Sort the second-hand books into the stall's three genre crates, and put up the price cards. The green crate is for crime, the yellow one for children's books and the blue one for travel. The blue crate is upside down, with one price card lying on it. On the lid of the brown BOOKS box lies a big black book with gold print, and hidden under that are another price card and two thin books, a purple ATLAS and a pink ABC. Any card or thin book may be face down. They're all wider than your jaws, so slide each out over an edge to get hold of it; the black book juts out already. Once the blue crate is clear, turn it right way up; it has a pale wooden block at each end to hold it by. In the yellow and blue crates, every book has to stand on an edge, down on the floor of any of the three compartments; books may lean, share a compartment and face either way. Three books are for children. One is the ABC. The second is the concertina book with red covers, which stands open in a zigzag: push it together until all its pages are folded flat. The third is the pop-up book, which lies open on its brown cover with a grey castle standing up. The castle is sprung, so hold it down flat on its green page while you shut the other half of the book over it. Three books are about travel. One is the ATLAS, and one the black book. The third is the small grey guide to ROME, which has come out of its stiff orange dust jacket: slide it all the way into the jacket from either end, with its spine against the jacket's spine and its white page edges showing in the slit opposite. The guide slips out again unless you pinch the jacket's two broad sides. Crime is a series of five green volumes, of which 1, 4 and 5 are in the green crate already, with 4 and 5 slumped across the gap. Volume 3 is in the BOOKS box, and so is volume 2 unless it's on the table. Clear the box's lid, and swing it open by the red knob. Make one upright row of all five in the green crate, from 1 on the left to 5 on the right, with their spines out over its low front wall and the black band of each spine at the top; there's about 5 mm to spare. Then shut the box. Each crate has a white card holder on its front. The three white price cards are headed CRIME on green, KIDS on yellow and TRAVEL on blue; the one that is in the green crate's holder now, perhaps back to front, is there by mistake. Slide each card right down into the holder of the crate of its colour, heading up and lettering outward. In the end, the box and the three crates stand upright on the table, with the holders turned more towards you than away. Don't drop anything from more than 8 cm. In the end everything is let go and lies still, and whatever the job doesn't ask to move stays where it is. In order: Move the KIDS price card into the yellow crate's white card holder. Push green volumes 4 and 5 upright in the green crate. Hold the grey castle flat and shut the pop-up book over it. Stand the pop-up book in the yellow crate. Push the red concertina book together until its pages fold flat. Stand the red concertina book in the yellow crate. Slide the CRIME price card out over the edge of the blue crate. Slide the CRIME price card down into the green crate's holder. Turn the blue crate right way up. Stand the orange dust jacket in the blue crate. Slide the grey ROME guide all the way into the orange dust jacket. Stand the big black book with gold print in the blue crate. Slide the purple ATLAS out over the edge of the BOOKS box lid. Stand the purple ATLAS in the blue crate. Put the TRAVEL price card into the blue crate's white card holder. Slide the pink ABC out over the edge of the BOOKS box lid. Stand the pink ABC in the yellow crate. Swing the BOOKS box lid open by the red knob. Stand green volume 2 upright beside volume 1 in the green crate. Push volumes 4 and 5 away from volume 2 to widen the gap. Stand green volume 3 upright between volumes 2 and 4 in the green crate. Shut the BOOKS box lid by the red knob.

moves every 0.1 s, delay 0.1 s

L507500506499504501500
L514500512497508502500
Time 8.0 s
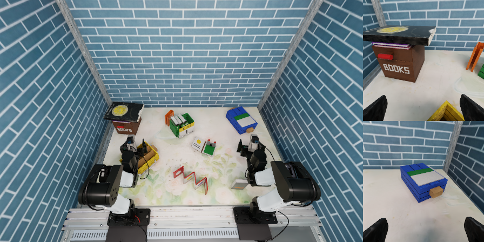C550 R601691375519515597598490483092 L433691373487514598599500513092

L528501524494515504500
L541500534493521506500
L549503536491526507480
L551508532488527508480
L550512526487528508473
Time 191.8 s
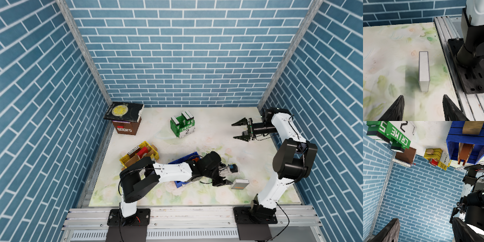C550 R567661368407535511502533406064 L564692318585552495494501400050

L505505497
L505506497
L504506498
L503505498
L502502498
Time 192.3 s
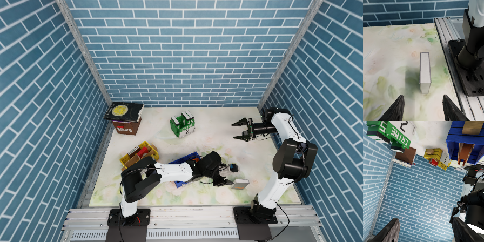C550 R567661368407535511502533406064 L565693319586551495494500400050

L501499498
hold
hold
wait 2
L507504499
L515508499
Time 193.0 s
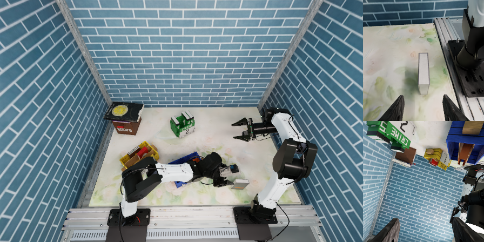C550 R567661368407535511502533406064 L565693318586551495494499400050

L523513498
L525517499
L522516501
L520513503
L512507505501497500500
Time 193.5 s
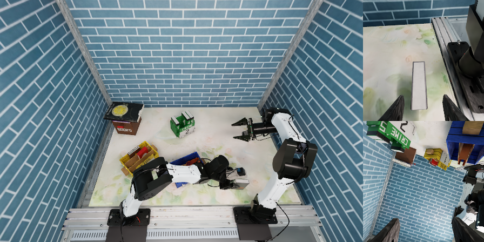C550 R567661368407535511502533406064 L574698316586551492492498400050

L506503505502497499500
L501502505502497500460
L500502505501497500460
L499503504501498501468
L499503503501498501481
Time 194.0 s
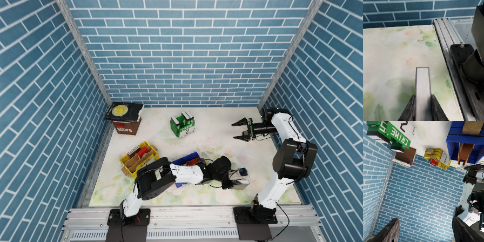C550 R567661368407535511502533406064 L577699316586550493493499400020

L499503503501498501481
L499503503501499501481
L499503502
L499503502
L499497502
L499491501
L499482501
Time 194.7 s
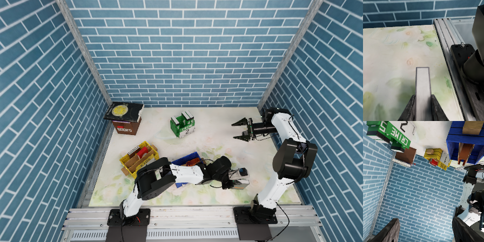C550 R567661368407535511502533406064 L577699317586550494493499400020

L499474501
L498470500
L498466499
L498466498501501497490
L499467498501501496490
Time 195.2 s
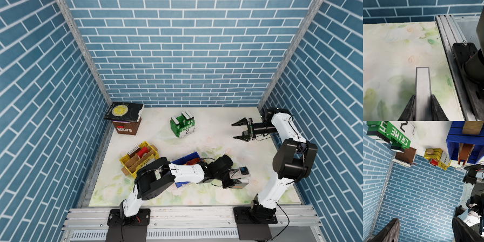C550 R567661368407535511502533406064 L576698317584554495495498400020

L500468498501501495490
L501468498501501494490
L502468498502502494490
L502467499502502493490
L503470499502502494490
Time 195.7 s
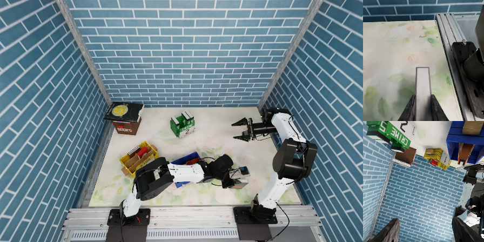C550 R567661368407535511502533406064 L576697317583555495495498400020

L503478498501502495490
L502491497
L499503497
L499507498
L499507499
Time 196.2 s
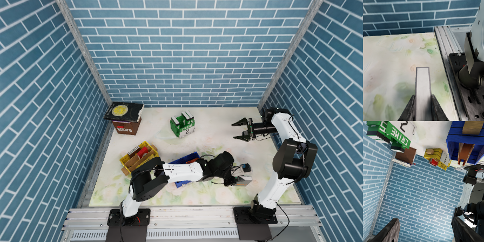C550 R567661368407535511502533406064 L577688317586550495494500400020

L499507499
L499507500
L499507500
L499507500
L499507500
L499507500
L499506500
L491502505498498501490
L483498510497497501490
L466487519494494499490
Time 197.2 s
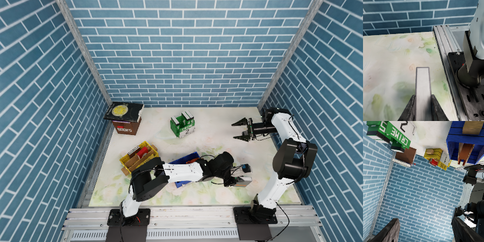C550 R567661368407535511502533406064 L576690317586551494493499400020

L452468528492492496490
L440450534491489492490
L435441534490488490490
L432446528489487489490
L430456524489487490490
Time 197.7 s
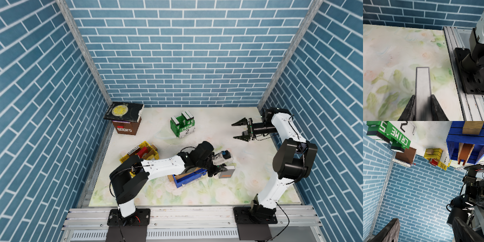C550 R567661368407535511502533406064 L557683328587549500505491400020

L432464519489487491490
L436467517491486490490
L445473513493487491490
L453478510495488492490
L463486509497490494490
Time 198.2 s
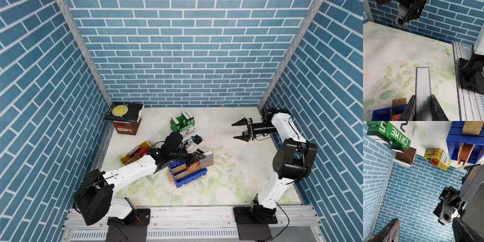C550 R567661368407535511502533406064 L528668338591537517525481405020

L468492509498490495490
L471496510499491496490
L473497510500491497490
L477498510502491497490
L481500509503492497490
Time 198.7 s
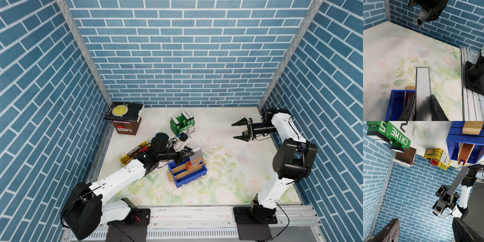C550 R567661368407535511502533406064 L515668342590535527536478409020

L488499507502494497490
L493495507502496497490
L497490506502497497490
L498489505503497497490
L498491504502497497490
